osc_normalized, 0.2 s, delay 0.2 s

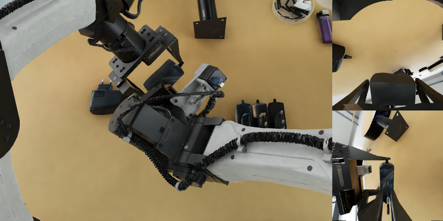R 288 74 98, 82 17 -54, -35 -60 -72, 14. L 329 85 76, -16 -47 -87, 65 -71 26, 93. Camera -4 0 701, 38 10 -92, 3 -99 -10

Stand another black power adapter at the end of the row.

[-0.019, -0.031, -0.009, -0.072, 0.056, 0.050, 1.00, 0.012, 0.062, 0.089, 0.018, -0.036, 0.079, -0.35]
